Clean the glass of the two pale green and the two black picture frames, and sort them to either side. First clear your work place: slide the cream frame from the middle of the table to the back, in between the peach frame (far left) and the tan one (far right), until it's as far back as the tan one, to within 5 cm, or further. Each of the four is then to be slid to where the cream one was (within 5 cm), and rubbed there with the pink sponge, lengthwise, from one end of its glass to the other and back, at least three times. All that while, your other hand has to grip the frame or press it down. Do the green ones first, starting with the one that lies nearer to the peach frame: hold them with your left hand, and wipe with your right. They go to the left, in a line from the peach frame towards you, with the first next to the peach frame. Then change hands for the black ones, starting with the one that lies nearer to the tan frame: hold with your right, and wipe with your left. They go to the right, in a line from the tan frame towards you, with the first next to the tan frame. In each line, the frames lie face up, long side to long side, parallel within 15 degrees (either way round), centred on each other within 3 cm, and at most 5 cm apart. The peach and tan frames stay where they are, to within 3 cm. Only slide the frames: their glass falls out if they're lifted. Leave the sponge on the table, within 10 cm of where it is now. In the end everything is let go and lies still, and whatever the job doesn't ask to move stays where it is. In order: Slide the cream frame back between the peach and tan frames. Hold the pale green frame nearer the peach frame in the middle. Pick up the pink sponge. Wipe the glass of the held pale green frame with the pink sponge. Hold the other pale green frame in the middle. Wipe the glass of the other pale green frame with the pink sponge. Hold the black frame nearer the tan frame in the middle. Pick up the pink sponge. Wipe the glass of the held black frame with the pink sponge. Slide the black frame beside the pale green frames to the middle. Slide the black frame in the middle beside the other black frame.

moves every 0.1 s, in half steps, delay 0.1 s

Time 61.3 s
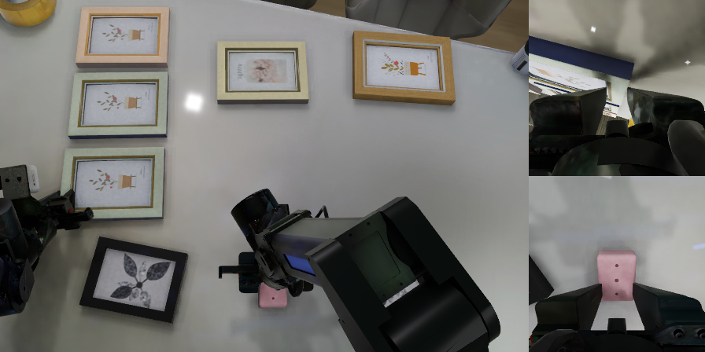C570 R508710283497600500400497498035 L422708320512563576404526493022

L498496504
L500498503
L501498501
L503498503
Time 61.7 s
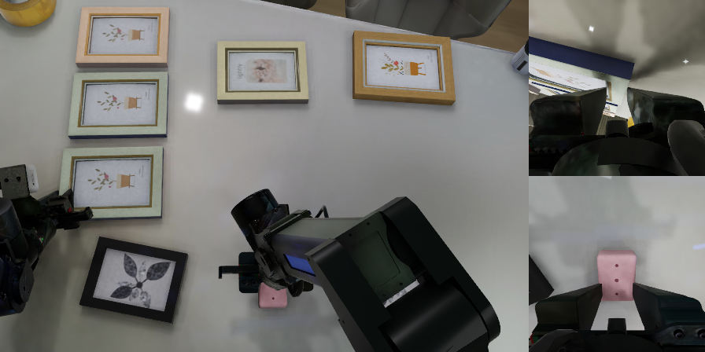C570 R508710283497600500400497498035 L422708320511563577404526492022

L503498503
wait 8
R500500500499500499531 L503496500501502499518
R500498500499500499531 L503494500501502499517
R501496501500500500522 L504468499494502500540
R498492504 L512444495487504501530
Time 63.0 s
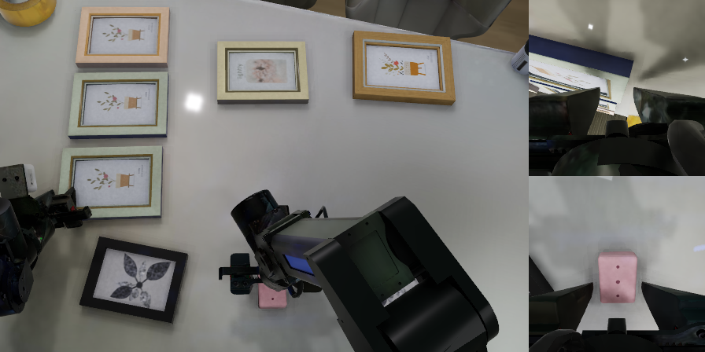C570 R509710282498600499400498498063 L421707320510563577404525492043

R501474504507498502500 L533446486481506503517
R505456503511496501500 L554470471476506503500
R518454505517494501500 L569492460472506501500
R525460507521492503500 L570496462474504501500
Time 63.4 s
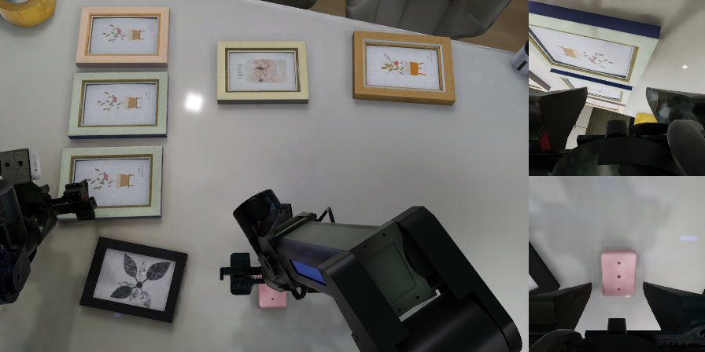C570 R509705282497600503400497497065 L428697318512569571403523493066

R539472508522490504476 L569504460477502501500
R545476511525488504476 L569506460477502501500
R549484513528488505486 L566508463477502501500
R549488513528488505500 L567506464477502501500
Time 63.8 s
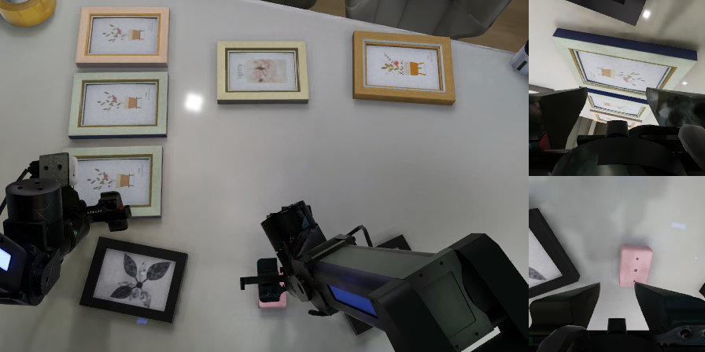C570 R517700282493599515401495491042 L441696312513578562402521494066

R549492516528490505500 L567506464479500503500
R550494517528490505500 L566506463479500503500
R549496516528488505500 L565506461479500503500
R546496515527486506500 L565506461479502503500
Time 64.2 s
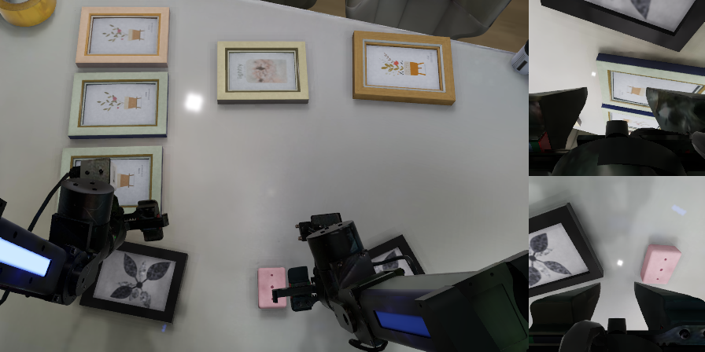C570 R527700282490595529401494486042 L454696307513584552402519494066

R544494517527486506500 L565506461479502503500
R546494515528488507500 L563504463479500503500
R546496513529488506500 L563504463480500504500
R544494514528486505500 L563504463480500504500
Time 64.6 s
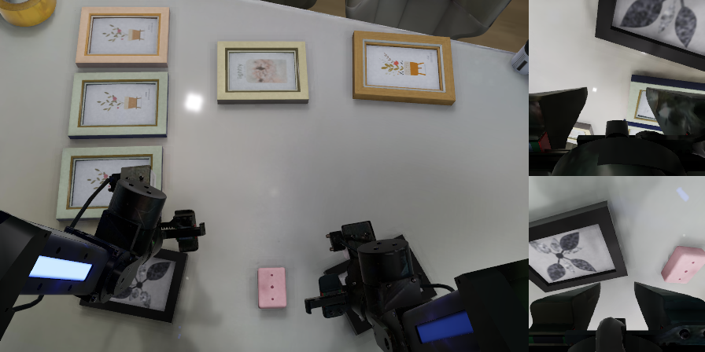C570 R537700283486590541402494480042 L468697302513590542402517495066

R544492517528486505500 L562504461480500504500
R546492515529486506500 L560506460478500506500
R546494510528486505500 L559508458477502507500
R545492511528484505500 L559508458477502507500
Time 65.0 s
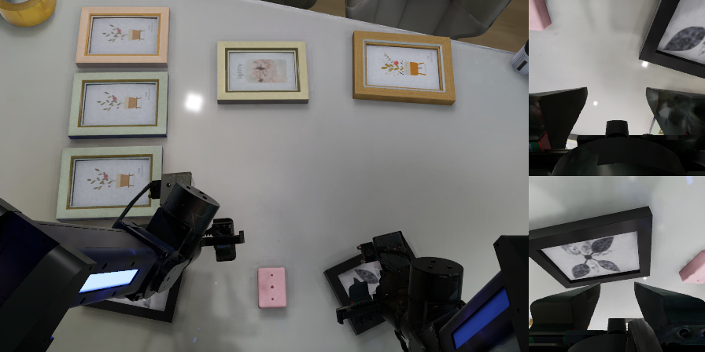C570 R547701284481583552404494474042 L481696297513593533401516495066

R546490513528484505500 L558506457477500507500
R545492511528484505500 L558506457478500506500
R545492508530484503500 L559506455477502504500
R542492508530484503500 L556508458478502506500
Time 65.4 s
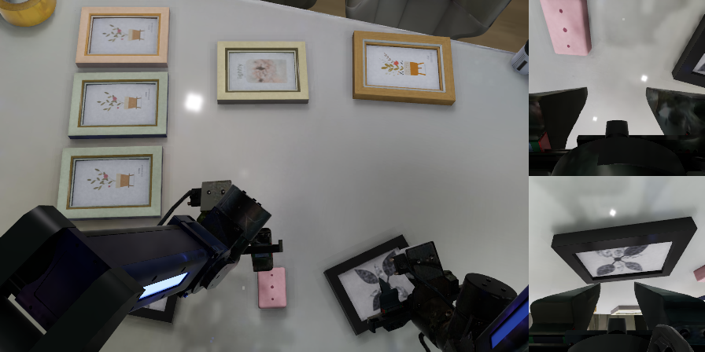C570 R557701284475574562405494468042 L494697291512597523401513496066

R525488510523488501500 L533506468481500506500
R518490508518488503500 L524508470484500506500
R517492507515490502500 L523508474484500506500
R520494504515492502500 L529508472484502506500
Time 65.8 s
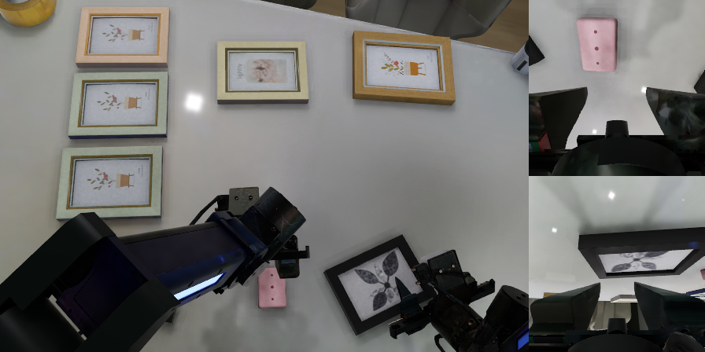C570 R563701285471567569407497463042 L503697288511598515401512496066

R513494502513492502500 L523508474486502505500
R505492503510492502500 L507506481488500505500
R505492503508494501500 L501510483488500505500
R506494500507494502500 L501512483488502505500
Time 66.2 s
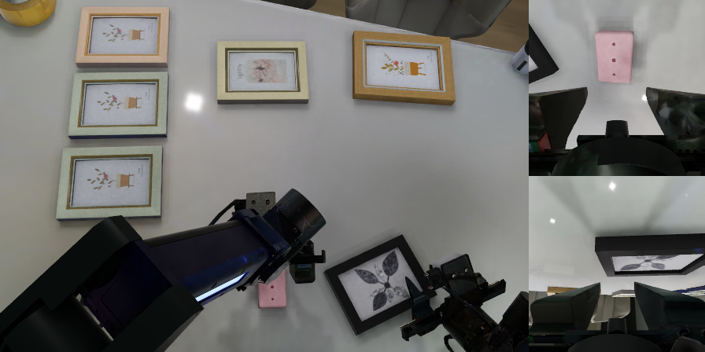C570 R566701286469563571408499461042 L507698286511599509401511497066

R508496501508494503500 L503516482488502505500
R507496502508494503500 L503516482488502505500
R506494500508494503500 L502514485488502505500
R507494502508494503500 L502514485488502505500
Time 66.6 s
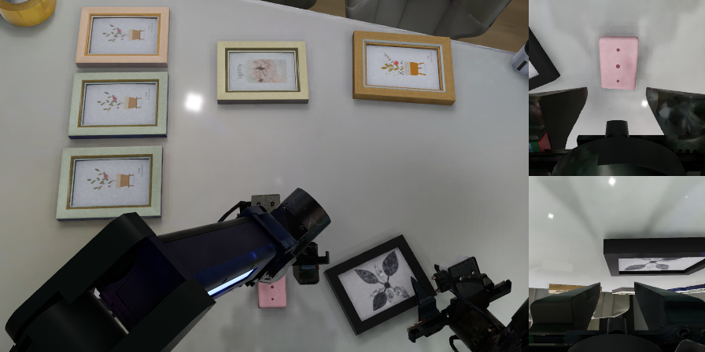C570 R569701286467560573409499460042 L509701285510599505401510497066

R503494500507494502500 L498508486491502505500
R497494500504496502500 L495504486493502504500
R494494500 L495502488494502505500
R494494500 L495502488496502504500
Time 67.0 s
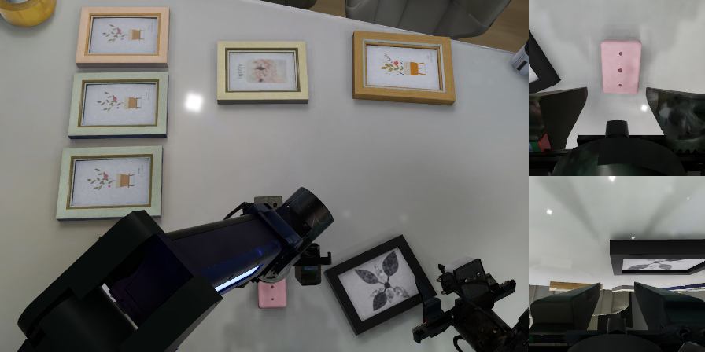C570 R570701286466559574409500459042 L510702284510600502401510497066

R494494500 L494502490496502504500
R494494500 L492502488496502504500
R497496500 L496500493
L498500494
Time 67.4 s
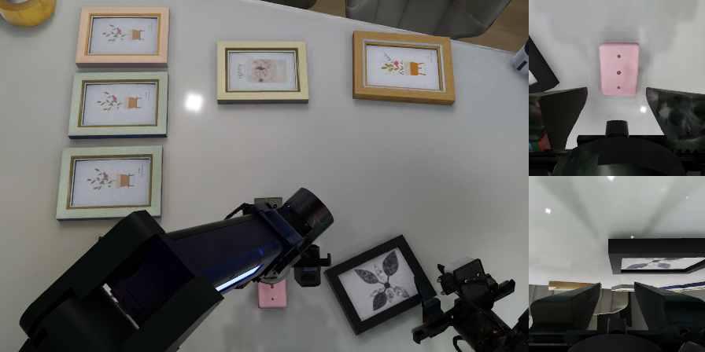C570 R569701286465558574409499458042 L509702283508600501400508497066

hold
hold
hold
R500516500 L500504500500492500500
R500530500 L500508500500484500500
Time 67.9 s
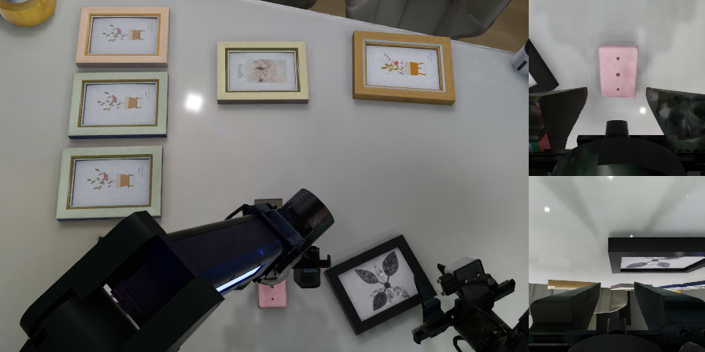C570 R569701286465557574409499457042 L509702283508600500400508497066

R500532500 L500510500500482500500
R503526503 L500512503500488500500
R503520503 L500514503501494499500
R503518503 L501516504
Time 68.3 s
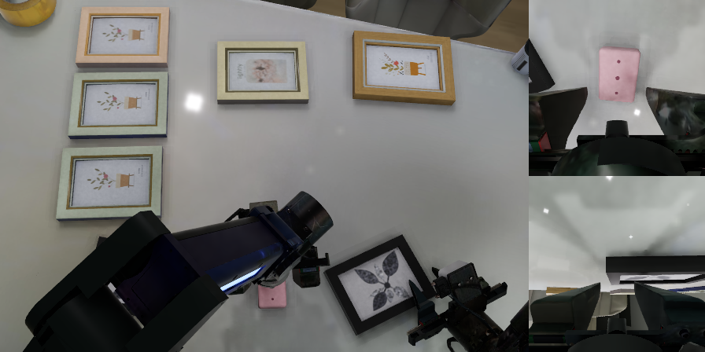C570 R569706286465558574410499457042 L509704282508600499401508491066

R501512501 L501512504
R501506501501502499460 L501512504
R503504500501502499460 L502512506
R503504500499502499472 L501516504
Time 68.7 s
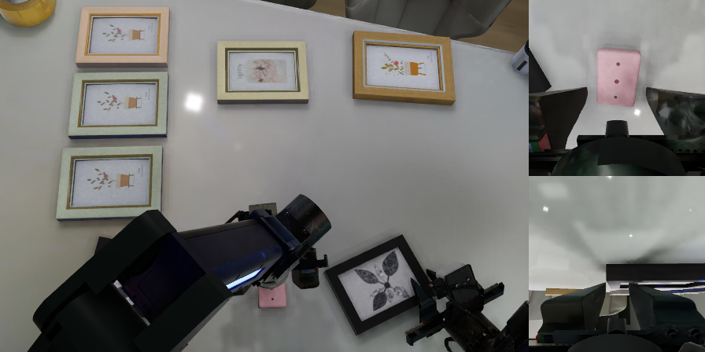C570 R569708286464557574410499457022 L509707282508600500401508490066

R501504499497502500484 L501510504
R501504499497502500484 L502504506501496499460
R501504499497502500484 L502500506501496499460
R501504499 L501500504500498500472
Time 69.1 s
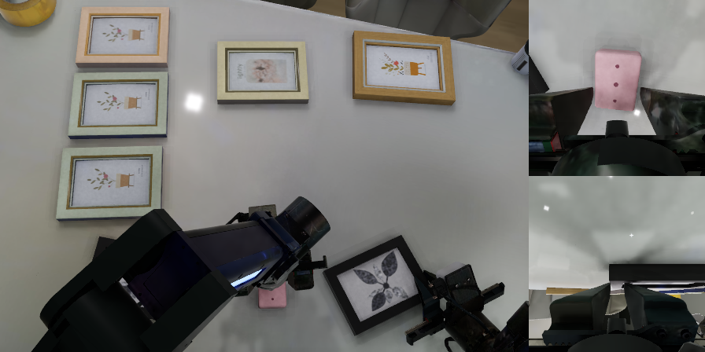C570 R569708286465556575410500457016 L509708282508600500401508490045

R503504500 L501500504500498500489
R501504499 L500500503500498500489
L499500501501498501489
hold
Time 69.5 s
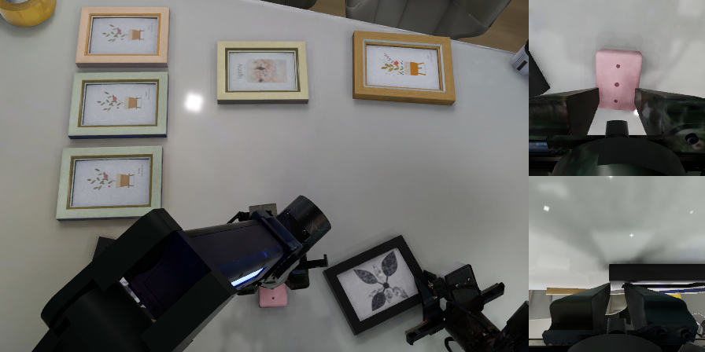C570 R569708286465556575409499457016 L509708283508600500401508489037

hold
hold
hold
R497498508501500499490 L499482501
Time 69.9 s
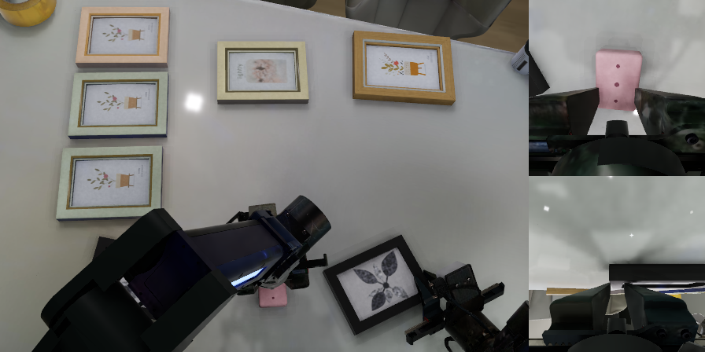C570 R569708286465556575409499458016 L509708283508600500401508489037

R491496514503500497490 L498462504
R476496527504502499490 L499452514500496500490
R464496538504504499490 L499454523
R455496548504506499490 L494464532500494500490
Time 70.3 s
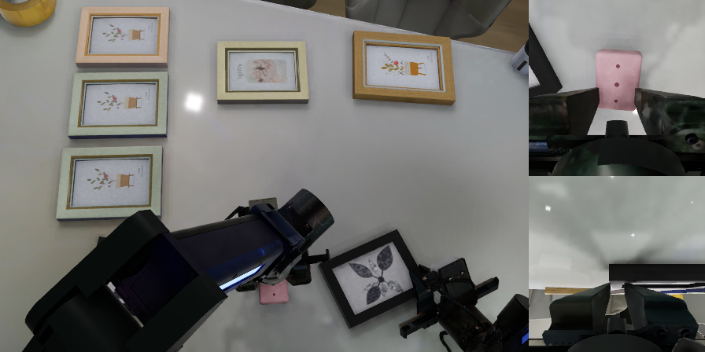C570 R566708289466556575409500458016 L509703284508600501401508488036

R449498551503508500490 L493468538500492500490
R447496552501510501490 L494476545500492500490
R445496549500510503490 L494482548500492500490
R439494543500510503490 L491494548500494500490
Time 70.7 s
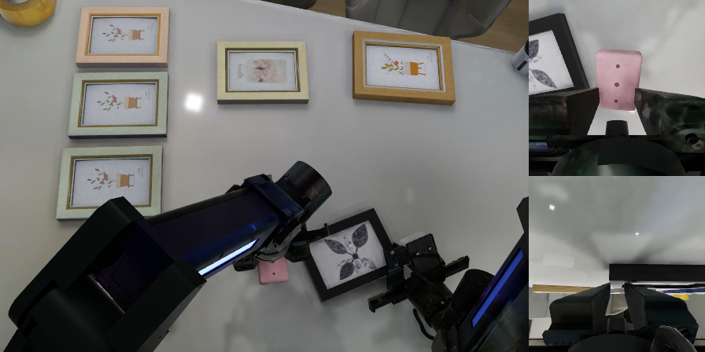C570 R556708299469556577407501462016 L509697292508600502402508483036

R437494540501510504490 L487502546497494500490
R434494537501510504490 L491506548497494500490
R430492535501510504490 L493506546497494500490
R426492528500508506490 L495510542497496500490
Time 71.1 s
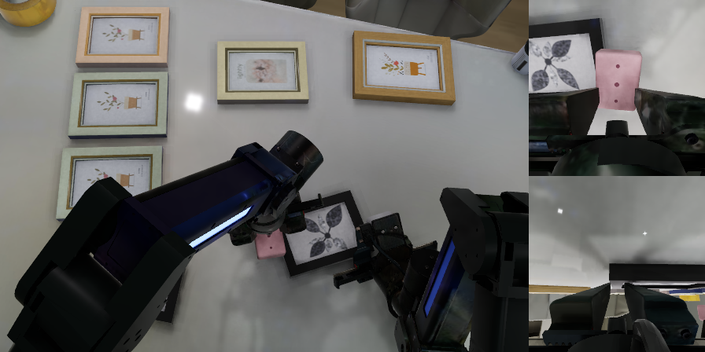C570 R545708306476557579405501470016 L507697302508600502403508477036

R425492524501508507490 L495514542497496500490
R452492516502504506490 L496510525
R455494510501504504490 L496514520499498499490
R454494509501506504490 L499516523499498499490
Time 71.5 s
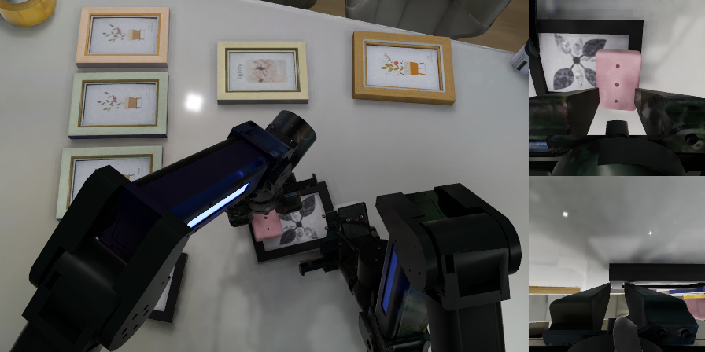C570 R534708309480558579403500476016 L506700309507600502404507474036

R449496508 L498516525
R456498502500502503490 L498508513
R463498501500504503490
R469498498
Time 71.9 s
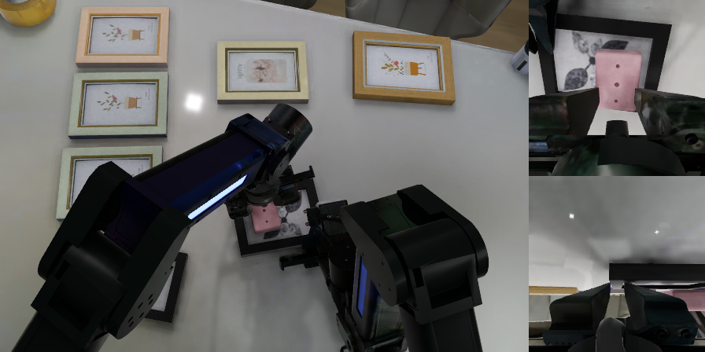C570 R527708310485558580402501481016 L505702312507600502404507473036

R483500499
R489498499
R489498499 L501508499499500499490
R489500499 L501514501
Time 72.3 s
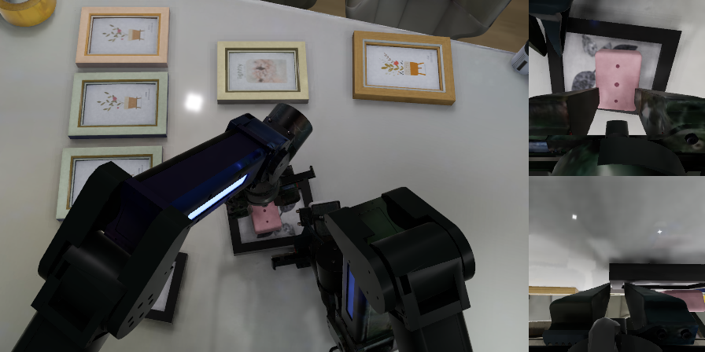C570 R526708310487558581401501483016 L506702312508600502404508473036

R489500499500494503490 L501518501
R489500499 L501516504501498499490
R490502501 L501514507
R490502501500496500490 L501514507
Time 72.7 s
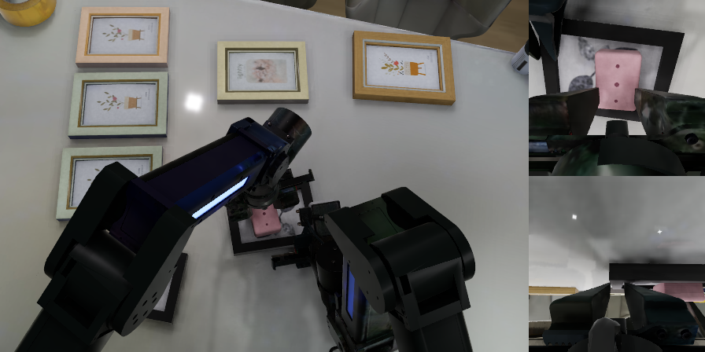C570 R525708310486558581401501483016 L506705312507600501404507473036

R492502499 L500510506
R493502498 L500506503
R495502497 L500504503
R495502497 L501504501
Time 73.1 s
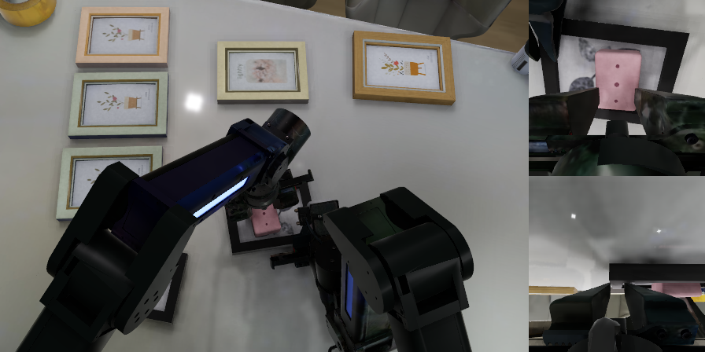C570 R525708310486557581402501482016 L505706312507600501404507473036

R496502498 L501504501
R497502497
R497502497
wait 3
L505502506
L509502510
L528502513
L545502511
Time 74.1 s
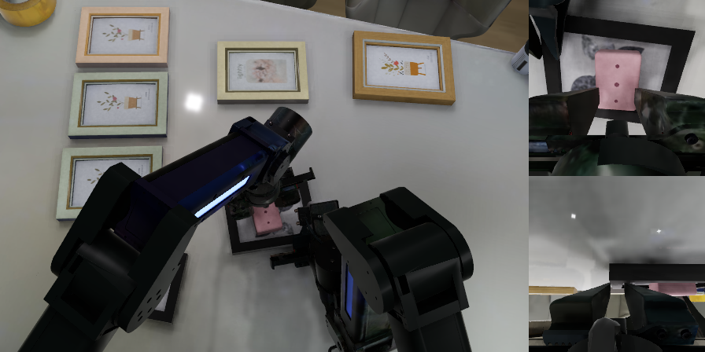C570 R525708310486557581402501482016 L507707314508600501404507472036

L556502509
L563502508
L551502503
L538502501
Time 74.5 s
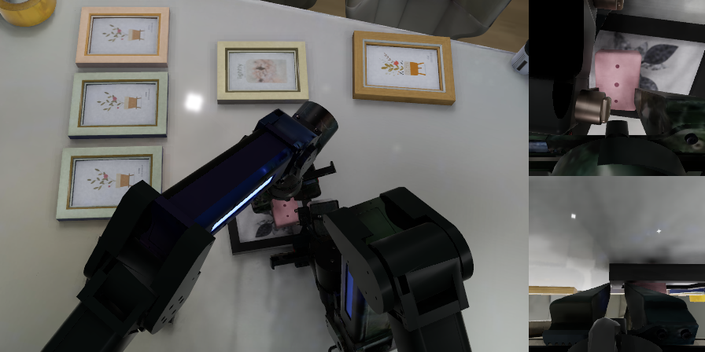C570 R525708310486557581402501482016 L515706316506600502404506472036

L510500496
L492498494
L464498487
L437500483
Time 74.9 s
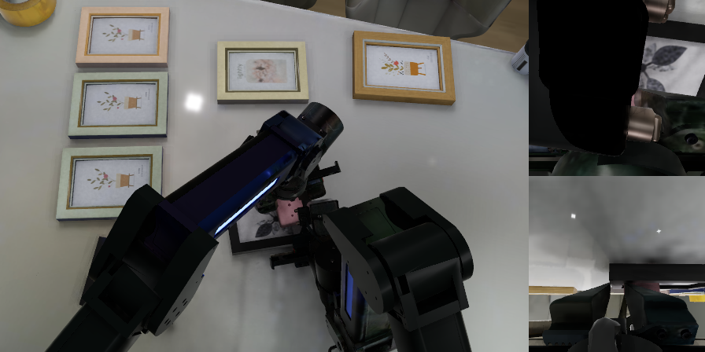C570 R524708310485557581402501481016 L515706316508600503404508472036

R506500500 L441500488
R514500504500506500490 L434500489
R515500505500508500490 L419504487500502506490
R514500504501506499490 L427504490498502507490
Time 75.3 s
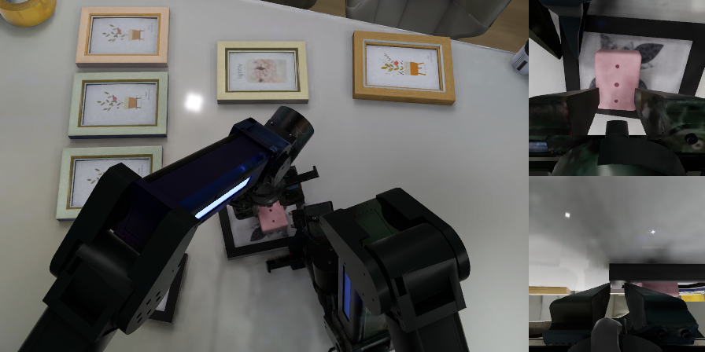C570 R522708310482557580402500478016 L507706313511599502405511472036

R514500504501508499490 L441506494498502507490
R514500504499506499490 L447506491499502508490
R514500504499506499490 L473506494499500508490
R513500502499506499490 L496508498498500510490
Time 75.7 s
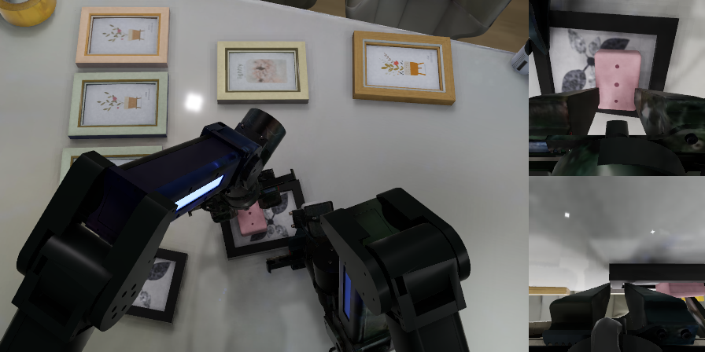C570 R522708310482557580403500478016 L499706312512599502405512472036

R513500502501506499490 L528506505498500510490
R511500503501506499490 L556504509500500506490
R507500502 L555502505
R496500498 L562502504
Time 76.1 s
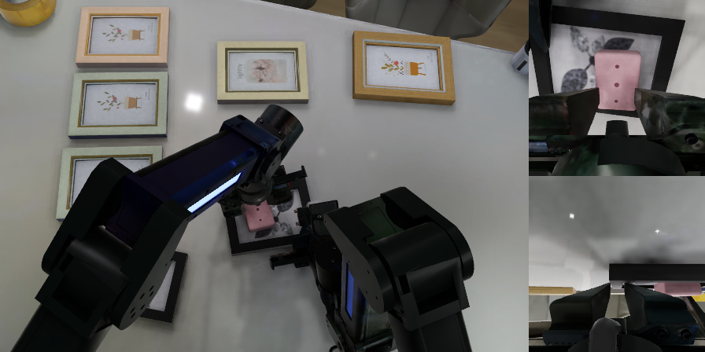C570 R525708310485557581402500482016 L504706314506600502404507472036

R490500498 L575502506
R490500498 L568502504
R489500497 L555502502
R487500498 L541504501
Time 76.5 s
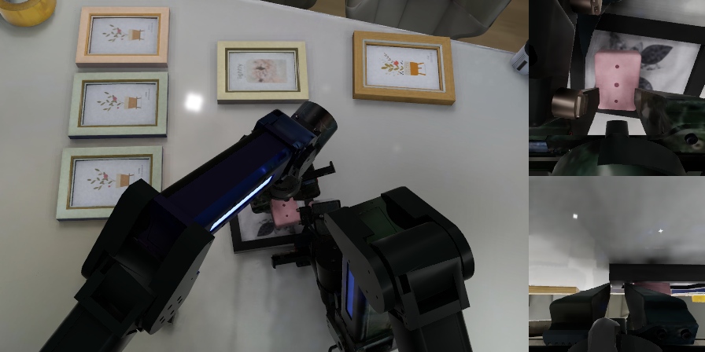C570 R526708310487557581401501484016 L515706316507600502404507472036

R489502497 L506504495
R489502497 L486500491
R490500498 L458498486
R493500498 L433500482
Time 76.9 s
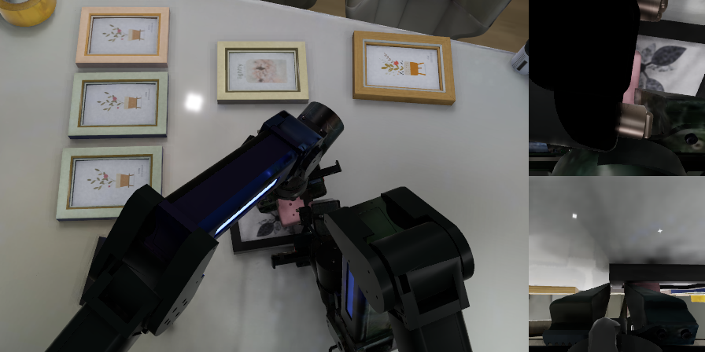C570 R525708310486557581402501482016 L516706316508600503405509472036

L439500485
R507500502 L433502490
R507500502 L420504488500502506490
R507500502 L428504489498502507490
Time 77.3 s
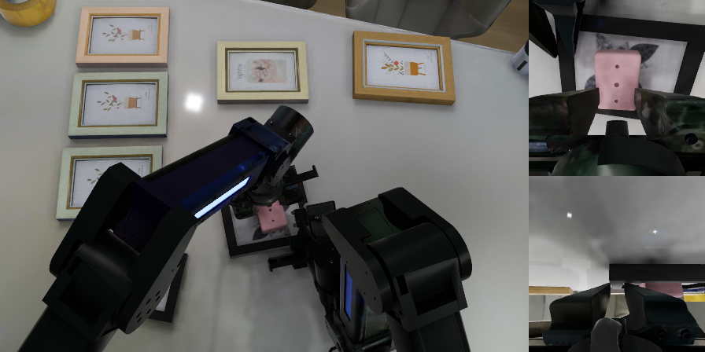C570 R523708310483557580402500479016 L507706313511599502405511472036

R507500502 L440506492499502508490
R507500502 L447504491499502508490
R507500502 L472506493499502508490
R504500502 L496508498498500510490
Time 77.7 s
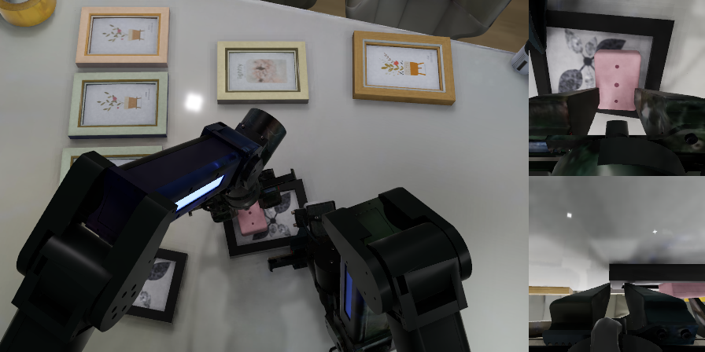C570 R523708310483557580402500479016 L499706312512599503405512472036

R504500502 L529508506498500507490
R504500502 L556504509
L556502506
L565502504
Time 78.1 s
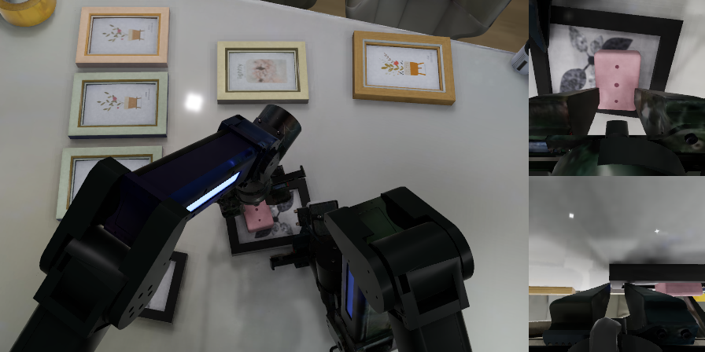C570 R525708310485557581402500481016 L503706314506600502404507472036

R493500498 L578502506
R493500498 L569502506
R490500498 L558502502
R490500498 L545504503
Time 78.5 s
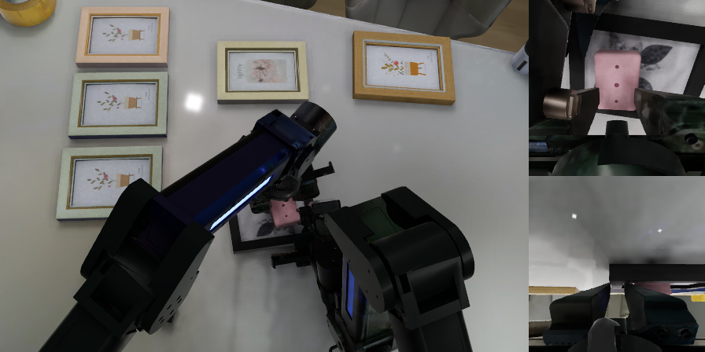C570 R525708310487557581401500483016 L515706316507600502404507472036

R490500498 L509504495
R493500498 L489500491
R493500498 L460498485
R493500498 L433500482
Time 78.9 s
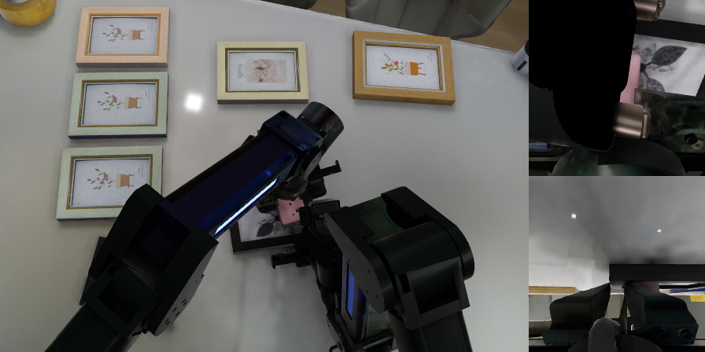C570 R525708310485557581402500482016 L516706316508600503405509472036

L439500485
R510500502 L434502489
R511500503500506500490 L420504488499502508490
R511500503500506500490 L428504489499502508490
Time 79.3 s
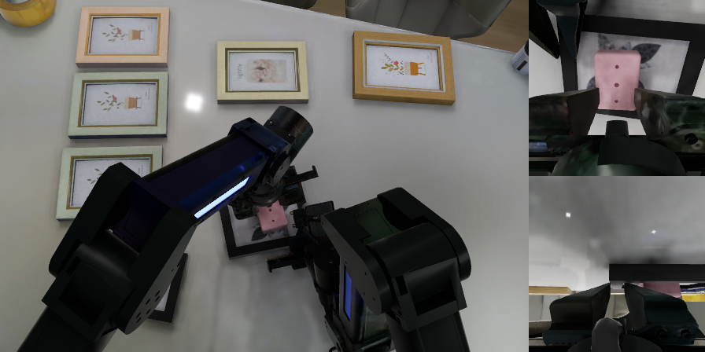C570 R523708310482557580402500478016 L507706313511599502405511472036

R510500502500506500490 L440506492498502507490
R510500502 L447506491498502507490
R508500503 L473506494498502507490
R508500503 L496508498498500510490
